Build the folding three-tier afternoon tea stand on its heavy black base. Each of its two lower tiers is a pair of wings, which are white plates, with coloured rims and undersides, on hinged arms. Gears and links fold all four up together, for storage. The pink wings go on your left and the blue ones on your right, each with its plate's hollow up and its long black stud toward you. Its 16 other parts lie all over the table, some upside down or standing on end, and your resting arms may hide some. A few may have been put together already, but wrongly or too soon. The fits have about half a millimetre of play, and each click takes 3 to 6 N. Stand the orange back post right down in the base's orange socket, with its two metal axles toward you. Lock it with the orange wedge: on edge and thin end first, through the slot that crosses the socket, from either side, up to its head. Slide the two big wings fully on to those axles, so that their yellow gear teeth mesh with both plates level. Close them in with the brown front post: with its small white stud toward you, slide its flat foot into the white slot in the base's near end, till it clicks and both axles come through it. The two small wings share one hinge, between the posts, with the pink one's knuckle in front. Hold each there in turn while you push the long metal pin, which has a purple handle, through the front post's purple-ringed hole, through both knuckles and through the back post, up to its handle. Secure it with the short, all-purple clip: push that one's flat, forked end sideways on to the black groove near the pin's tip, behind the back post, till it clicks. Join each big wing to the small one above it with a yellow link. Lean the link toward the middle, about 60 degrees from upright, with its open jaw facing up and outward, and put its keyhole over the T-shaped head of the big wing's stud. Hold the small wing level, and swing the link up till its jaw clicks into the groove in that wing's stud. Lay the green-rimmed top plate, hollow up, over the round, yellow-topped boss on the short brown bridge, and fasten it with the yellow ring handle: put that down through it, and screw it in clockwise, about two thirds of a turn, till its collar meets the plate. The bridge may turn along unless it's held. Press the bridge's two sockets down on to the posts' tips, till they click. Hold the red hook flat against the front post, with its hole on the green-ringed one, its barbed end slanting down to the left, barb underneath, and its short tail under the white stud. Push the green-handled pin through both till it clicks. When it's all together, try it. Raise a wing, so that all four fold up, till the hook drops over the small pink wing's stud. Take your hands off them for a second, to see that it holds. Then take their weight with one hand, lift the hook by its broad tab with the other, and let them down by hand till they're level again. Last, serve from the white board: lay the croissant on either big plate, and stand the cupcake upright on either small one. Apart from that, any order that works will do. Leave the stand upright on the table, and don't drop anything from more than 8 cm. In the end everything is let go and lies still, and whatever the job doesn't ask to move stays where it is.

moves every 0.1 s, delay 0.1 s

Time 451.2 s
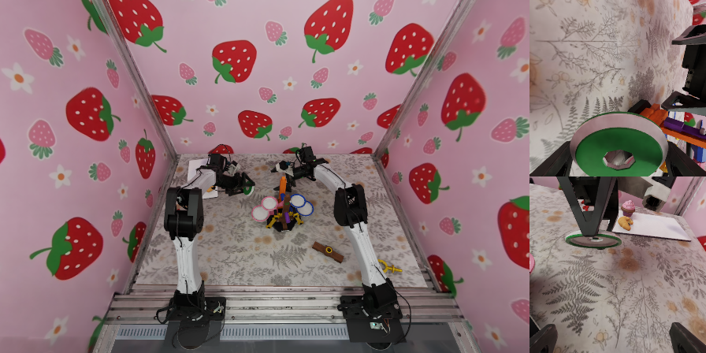C551 R510704405407537495488485598095 L484704395576561520564423492079

R480498502505495511500 L525509515505505480500
R487492500504496508500 L527508514505505480500
R493490499503497506500 L527507514506506481500
R495492499502497504500 L521508509504505486500
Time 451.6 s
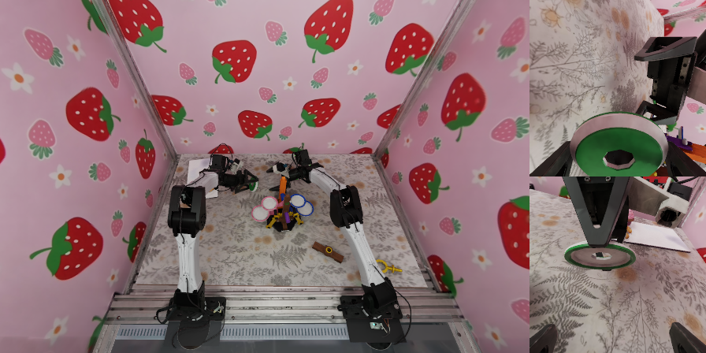C551 R506706406405530493487481597095 L489704401585547522550414488079

R495494498501498504500 L518507507504505487500
R496495498501498503500 L515506507504505488500
R496498497500498503500 L515508506504505489500
R497500496 L514511505503504490500
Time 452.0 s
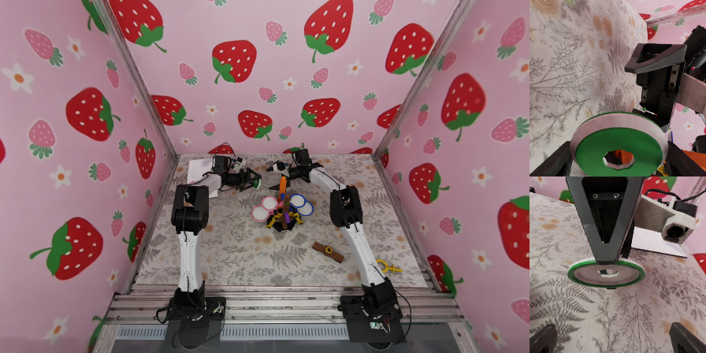C551 R505705407404528493487479597095 L493703404590537522541410484079

R498501497 L514510504503504490500
R499503497 L514509504504504491500
R500501499 L513511503504505491500
L511512501503504493500
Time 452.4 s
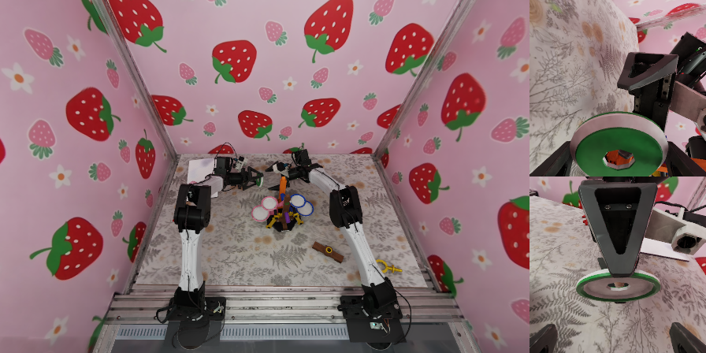C551 R504705406404526492486479597095 L496702406593530522534408482079

L508513499502504494500
L506511497502504496500
L505512496501504497500
L505515496501504498500
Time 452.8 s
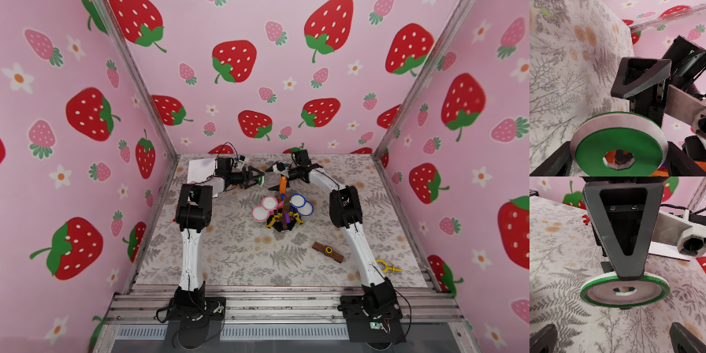C551 R504705406404526492486479597095 L497702407594526522531407480079

L505515496501503498500
L504513496501503499500
L503508497
L501501499
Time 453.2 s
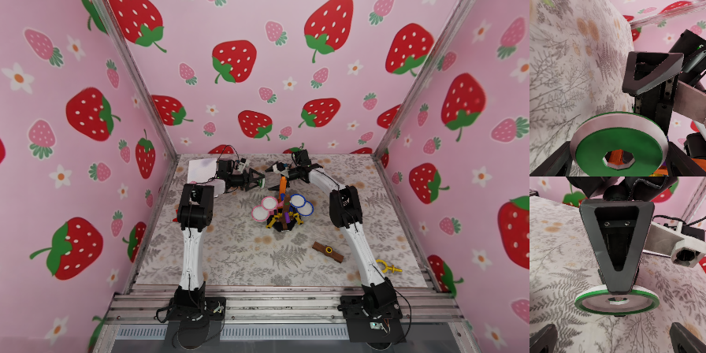C551 R504705406404526492486479597095 L498705406595525520529406480079

hold
hold
hold
hold
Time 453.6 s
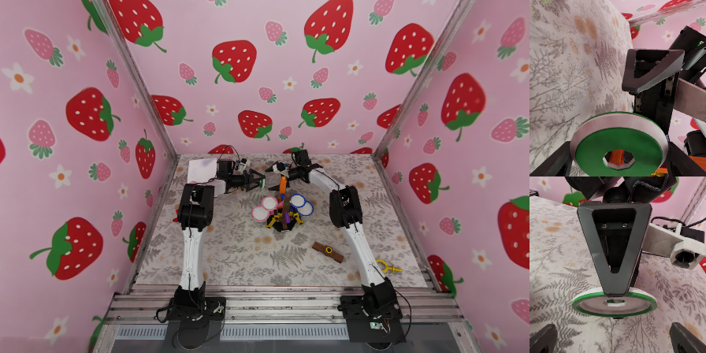C551 R504705406404526492486479597095 L499706406595524519528406479079

R494501500
R489502500
R486503499
R485504500
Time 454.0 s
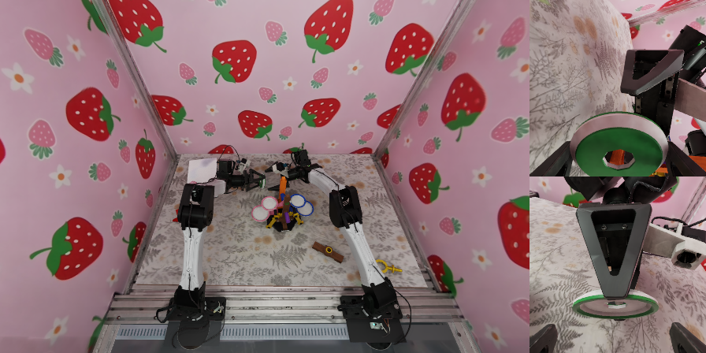C551 R503705405404526491486480597095 L499706406595524519528407478079

R486505502
R489507504
R491508506
R490509506
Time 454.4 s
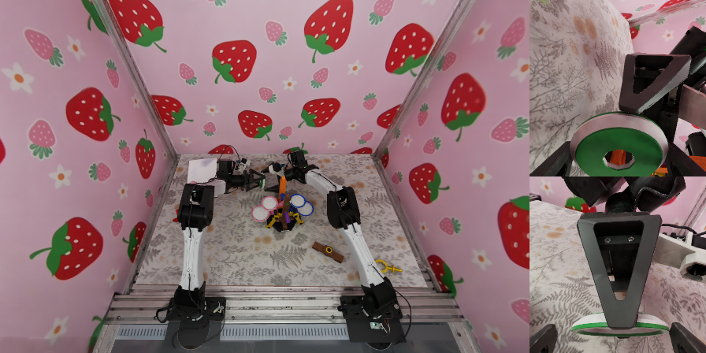C551 R500704404404525490484481597095 L499706406595524519528407478079

R491508506
R492507505
R495505506
R497504506
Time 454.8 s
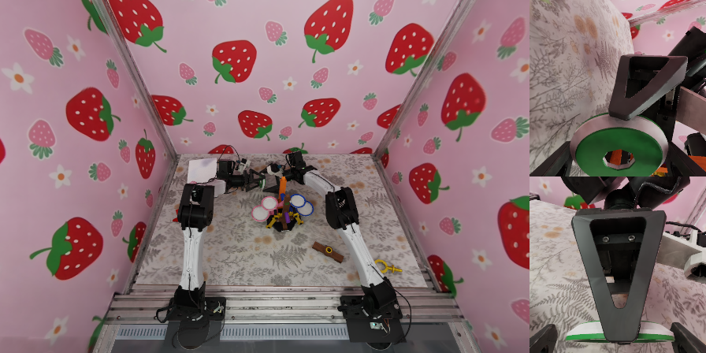C551 R498706404404526490485481597095 L499706406595525519528407478079

R498505507
R498505506
R498505505
R499503503
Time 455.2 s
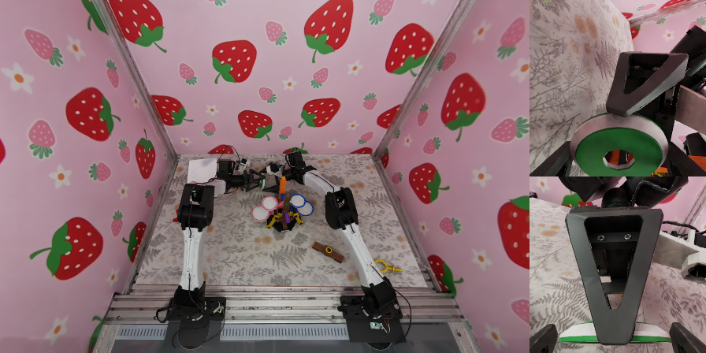C551 R497706405404526491485480597095 L499706406595525519528407478079

R499501502
hold
hold
hold
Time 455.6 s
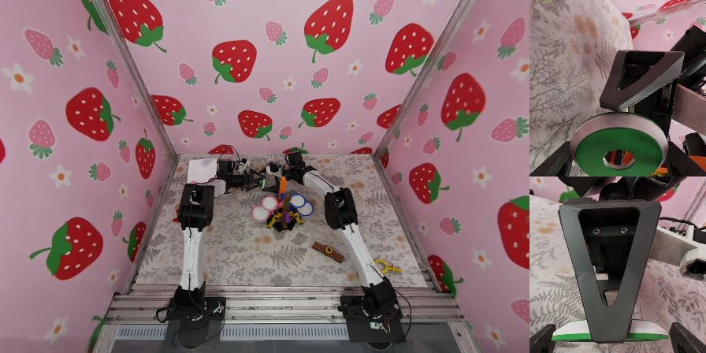C551 R497707406404526492486479597095 L499706406595525519528407478079

hold
hold
R500501499499500499479
R500500499499500499479
R500501499499500499488
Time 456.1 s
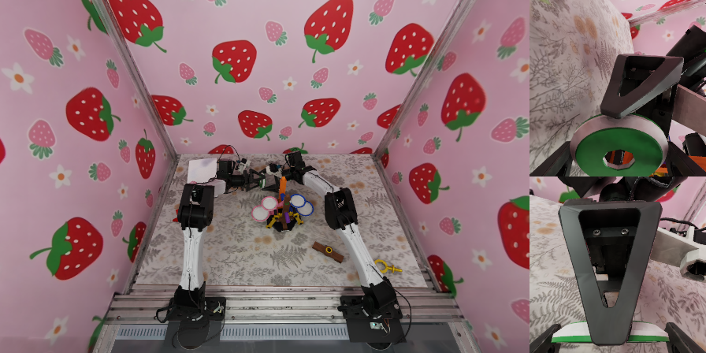C551 R497707406404526492486479597083 L499705406595525519529407478079

R500500499499500500495
R500501499499500500495
R500501499499500499495
R500501499499500500505
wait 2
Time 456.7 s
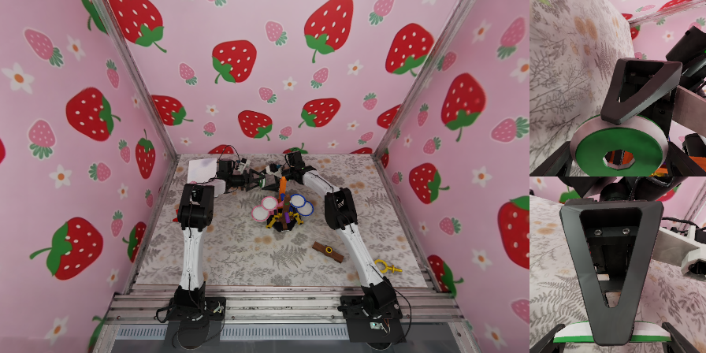C551 R497707406404527492486479597079 L498705406595525519529407478079

hold
R500501499500500500490 L500500500500500500517
L500500500499500500517
L500500500500500500511
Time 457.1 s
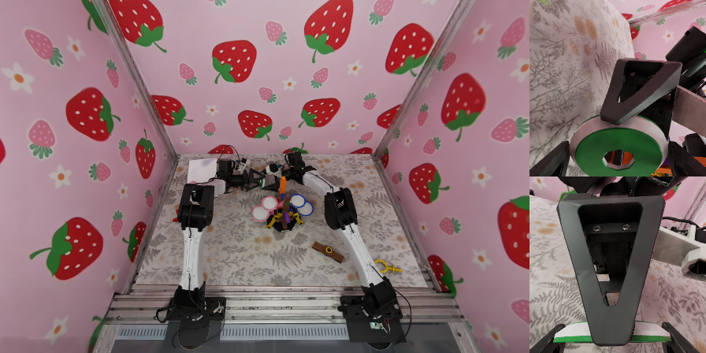C551 R497707405404527492486480597079 L498705406595525519529407478090

hold
R501496501
R501496502
R501496501
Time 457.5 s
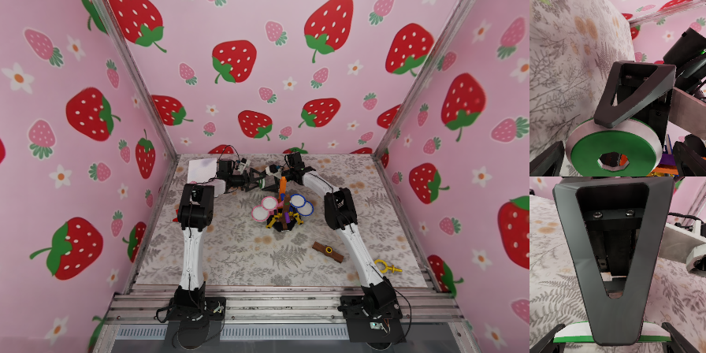C551 R497708405404527491486481597079 L498705406595525519529407478095

R501496501
R501496501 L493499499
R501496501 L487498498
R501496501 L487497497
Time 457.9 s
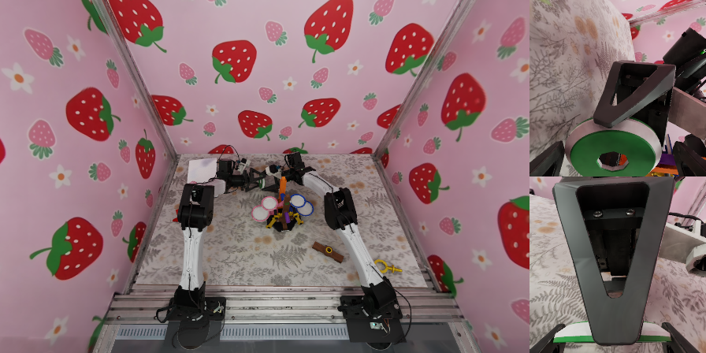C551 R497708405404527491486481597079 L498706406595525519529407479095

R501496501 L485495497
R501496501 L486493496
R500496501 L488491494
R500496500 L489489494
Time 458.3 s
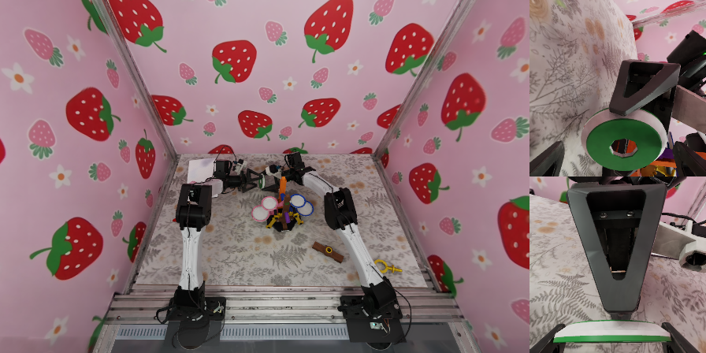C551 R497708405404527492486481597079 L494707406594526520530407480095

R500496500 L490487494
R500496500 L489486494
R500496500 L491485494
R500496500 L494484495
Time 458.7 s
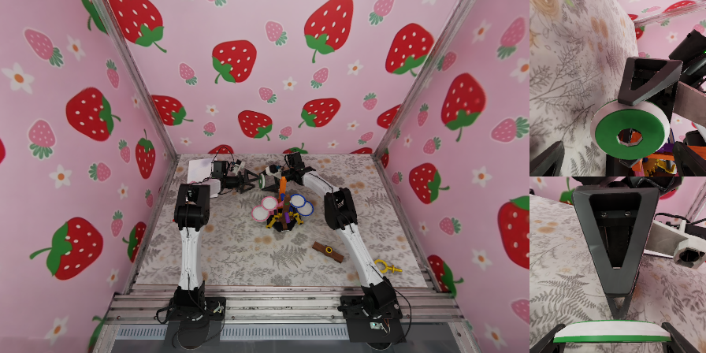C551 R497708405404527492486481597079 L492708405594526520530407481095

R500496500 L497484495502501498500
R500496500 L498485495
R500497500 L498486496
R500497500 L498487496
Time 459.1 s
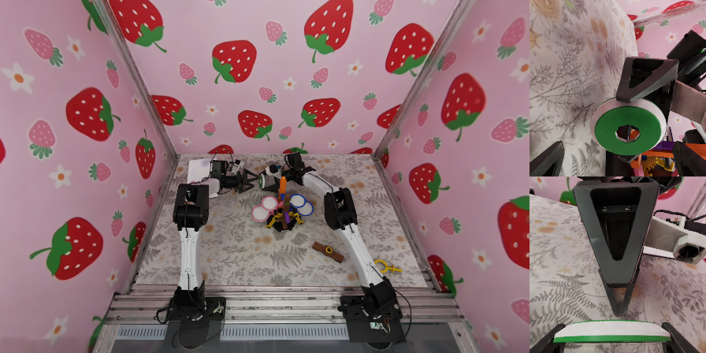C551 R497708405404527492486480597079 L491707405594526520530407480095

R500496500 L498489497
R500497500 L498494497
R500497500 L499498498
R500497500
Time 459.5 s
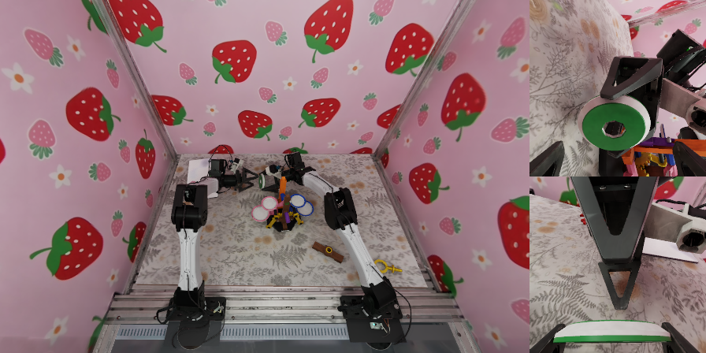C551 R497708405404527492486480597079 L490703404595524519528407479095

R500497500
R500497500
hold
hold
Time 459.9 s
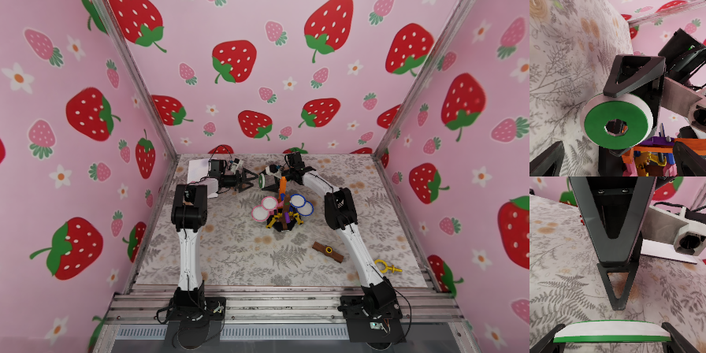C551 R497707405404527492486480597079 L490703404595524519528406479095

hold
hold
R511489512503506496490
R522477523506513492490
R532465531510518489490
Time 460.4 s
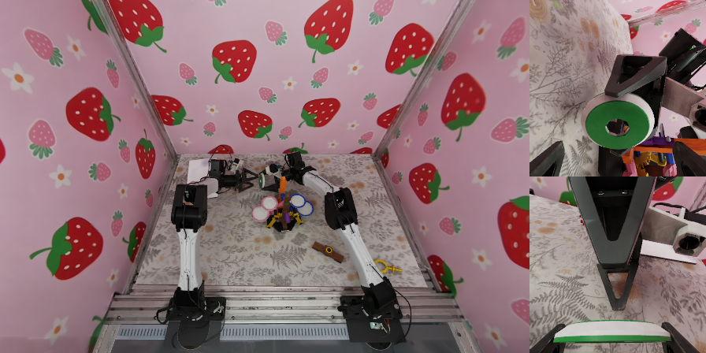C551 R497706406404528493487479597079 L490703404595524519528406479095

R539459535512521487490
R544464534511523485490
R545475530509523484490
R546485525506523483490
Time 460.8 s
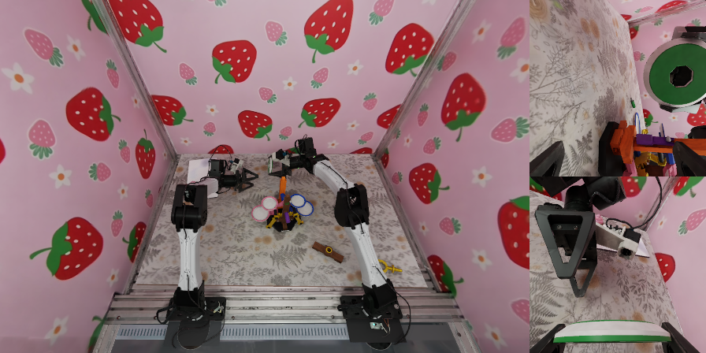C551 R508687415408536516503465594079 L490703404595524519528406479095

R548487523505523482490
R553485521505524482490
R556480518506524482490
R559478513506524481490
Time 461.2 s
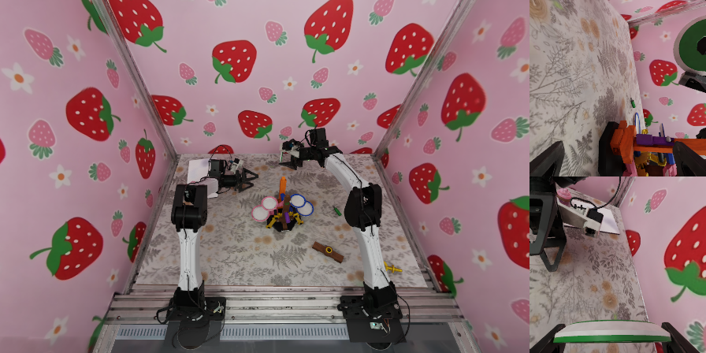C551 R522677421419546538516455588079 L490703404595524519528406479095

R560478510506524481490
R556487501503523480490
R553498493499522480490
R538508493497517484490
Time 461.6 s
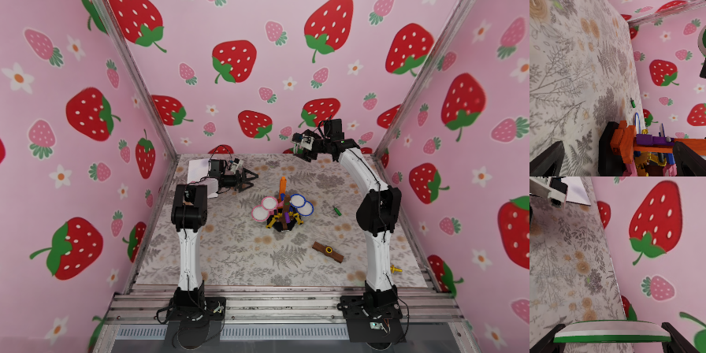C551 R538665422437553557525445579079 L490703404595524519528406479095

R529521485494515484490
R525530477491513483490
R521533475490512484490
R518528472491510484490
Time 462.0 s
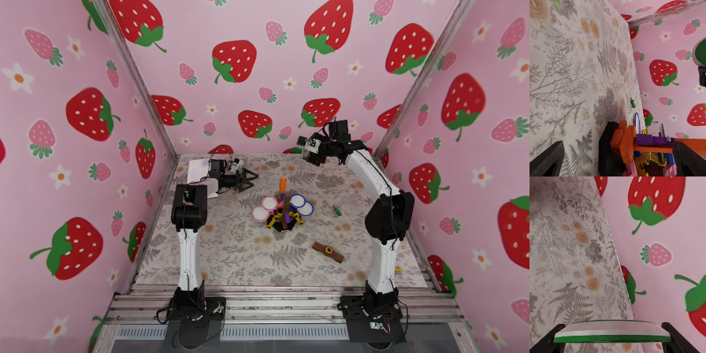C551 R547667416454564561528445579079 L490703404595524519528406479095

R517525469492510484490
R519527466491509483490
R522527465491509483490
R524527465492509482490
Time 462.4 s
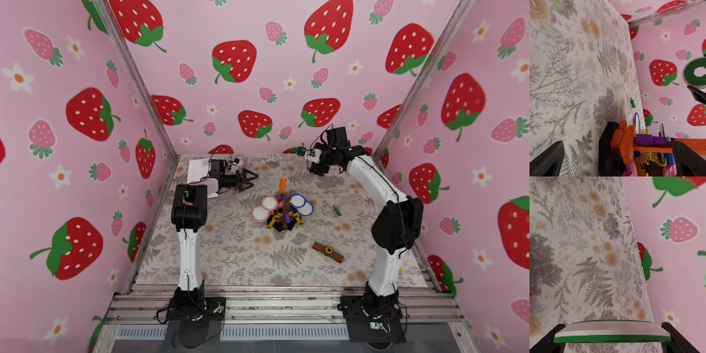C551 R551672404467574559526447581079 L490703404595524519528406479095

R525529463492509482490
R519524474494507485490
R520522475494506485490
R522522473494506485490
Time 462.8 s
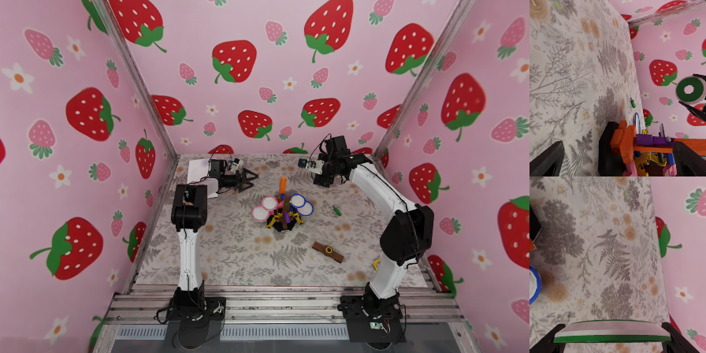C551 R556676393481581555523449583079 L490703404595524519528406479095

R526526464492507483490
R521521472494505486490
R521519472495505485490
R524520471495505484490
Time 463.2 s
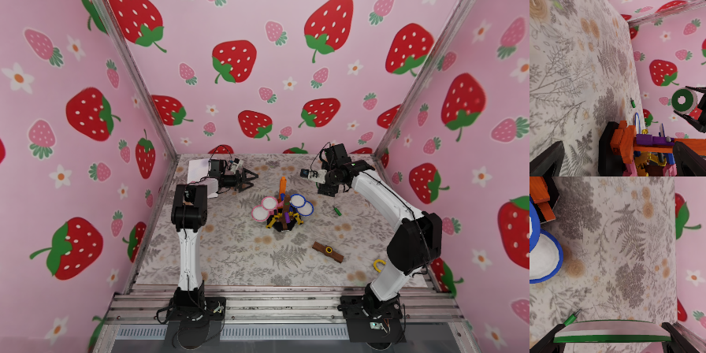C551 R562680383492586551520451585079 L490703404595524519528406479095

R527524464493505482490
R523519472494505485490
R524518473495504484490
R526519470495504483490
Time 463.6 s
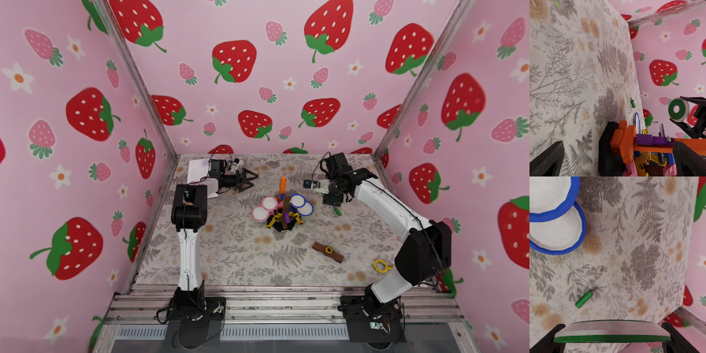C551 R567683374503588548516452586079 L490703404595524519528406479095

R530521463494504481490
R525517471494504484490
R526516472495503483490
R528517470495503482490
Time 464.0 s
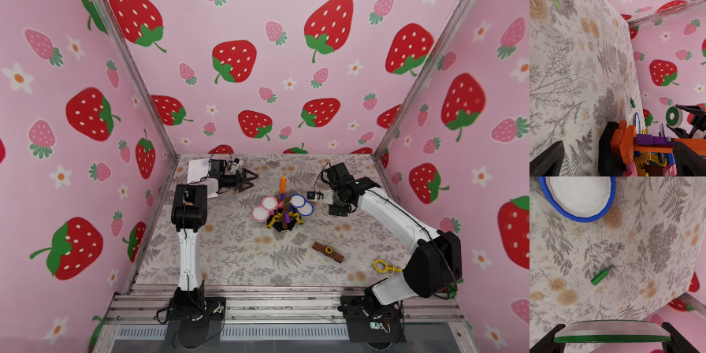C551 R573686364515588545512454588079 L490703404595524519528406479095

R532520462493503479490
R527515471495502483490
R522515471494498481490
R519519467492495479490
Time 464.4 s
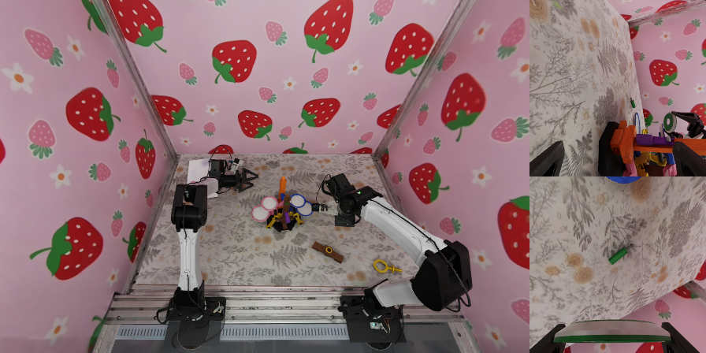C551 R579690354526587542506456589079 L490703404595524519528406479095

R515518471492494481490
R508519473491490482490
R500517477490486483490
R492520476488482483490
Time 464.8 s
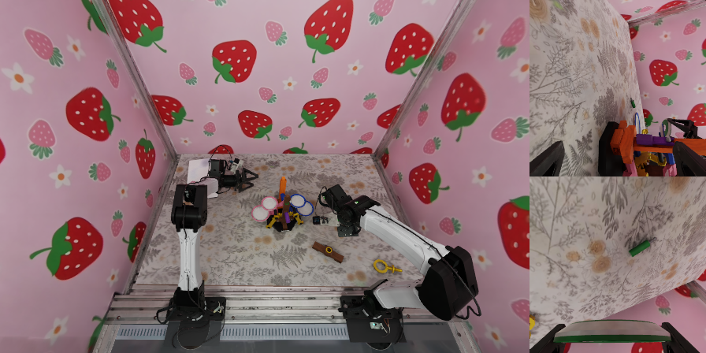C551 R580694346532586539493461592079 L490703404595524519528406479095

R489521476487480483490
R490522476487479483490
R491523475487478482490
R493524474486478482490
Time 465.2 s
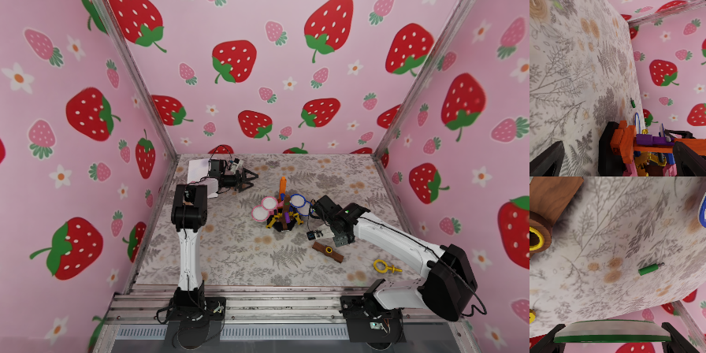C551 R573697339530587539470470590079 L490703404595524519528406479095

R494524474486478481490
R496523474487478481490
R497522474487479481490
R503518480490484484490
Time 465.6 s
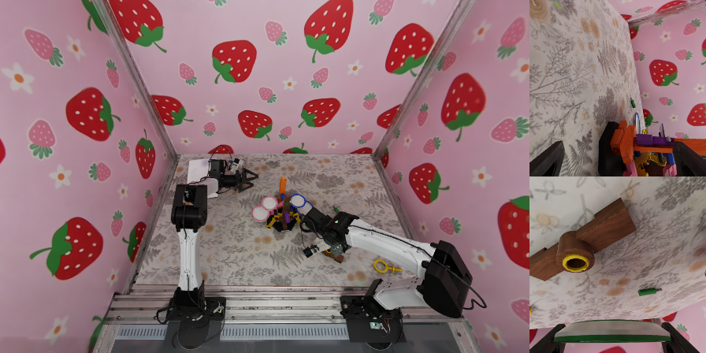C551 R567702332529587539447481583079 L490703404595524519528406479095

R506518484491488485490
R508519486492490486490
R507520486492490486490
R508517490494493488490
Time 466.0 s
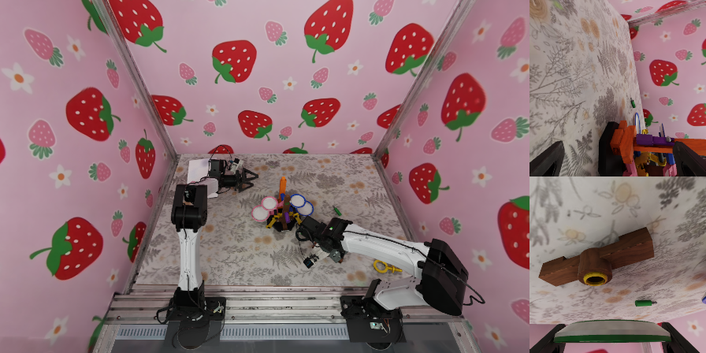C551 R565705328530588538436489576079 L490703404595524519528406479095

R508516493495496490490
R508516496497498491490
R509518496497498491490
R509520496497498491490
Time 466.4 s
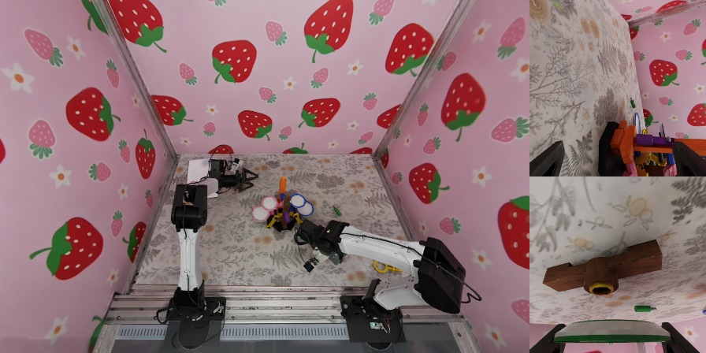C551 R565707327531588537433492574079 L490703404595524519528406479095

R509519496497499492490
R508516497497499492490
R509513497497499492490
R509511496497499492490
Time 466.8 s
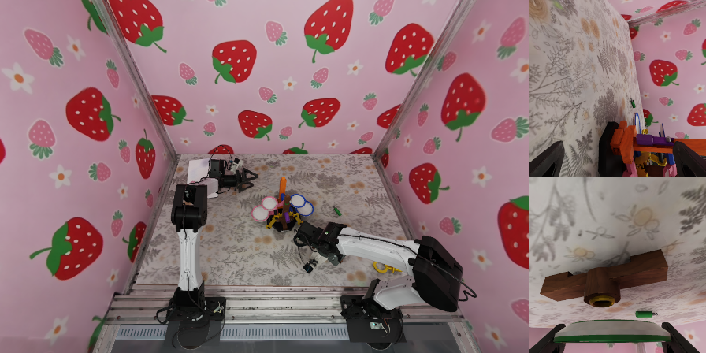C551 R564710327531588537432493573079 L490703404595524519528406479095

R510510496497499492490
R511510495497499491490
R511510495497499491490
R510508496497499492490
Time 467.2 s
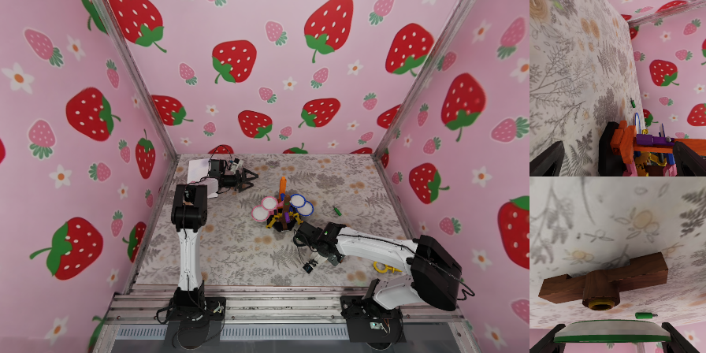C551 R565711327532588536432494573079 L490703404595524519528406479095

R507503498499499494490
R505499500500499496490
R504499500
R503499500
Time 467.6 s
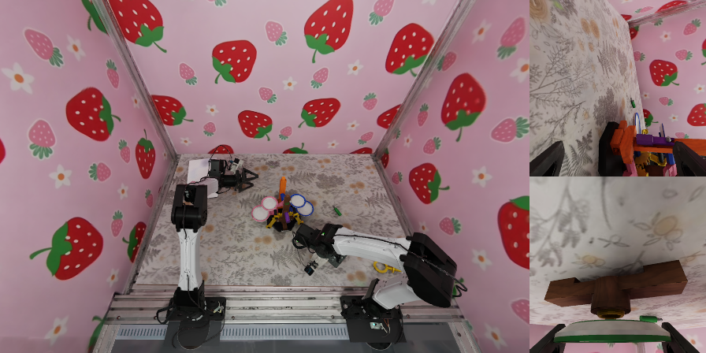C551 R566713326536587535432498573079 L490703404595524519528406479095

hold
hold
hold
hold
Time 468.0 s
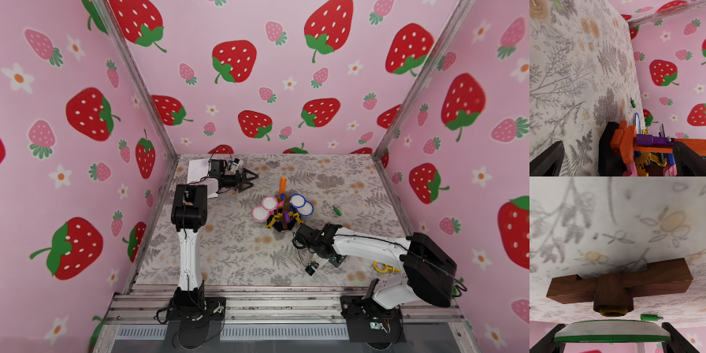C551 R567712326537586535431500573079 L490703404595524519528406479095

hold
R500502500
R499504501
R499506501
R499506501
R498505502
R497504502
R497503503
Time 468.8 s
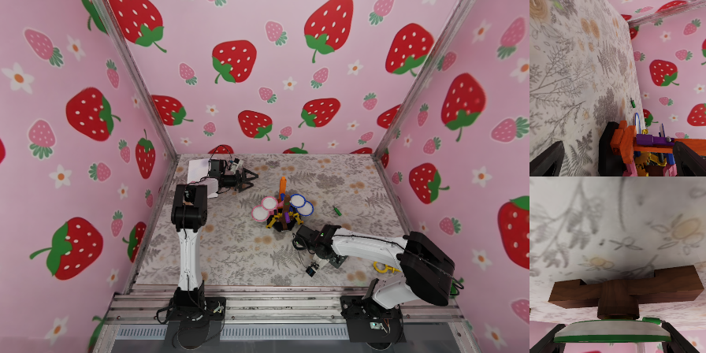C551 R568714326538586535431501572079 L490703404595524519528406479096

R497502502
R497501502
R497501502
R497502502
R498502502
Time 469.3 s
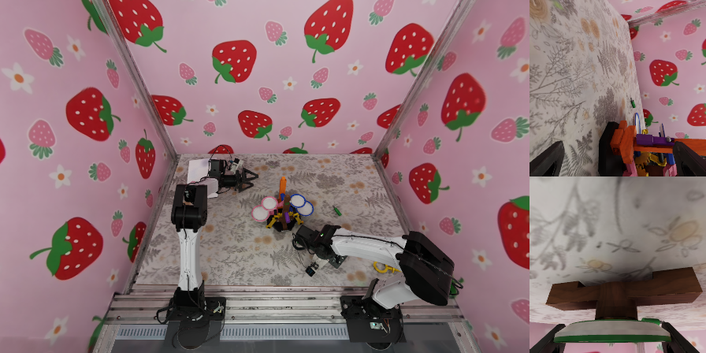C551 R567714326538586535431501572079 L490703404595524519528406479096

R498503501
R498504500
R499503500
R499502500
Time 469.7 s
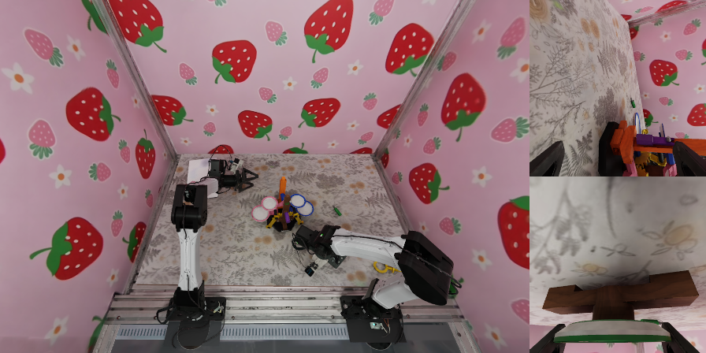C551 R567715326537586535431500572079 L490703404595524519528406479096

hold
hold
R499501500500500501518
R499501500500500501518
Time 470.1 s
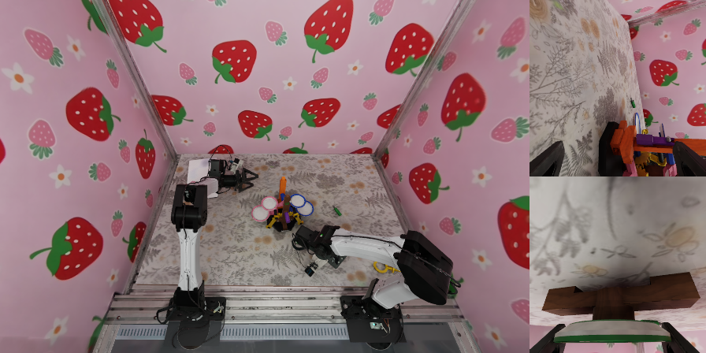C551 R567715326537586535431500572081 L490703404595524519528406479096

R499501500500500501513
hold
hold
hold
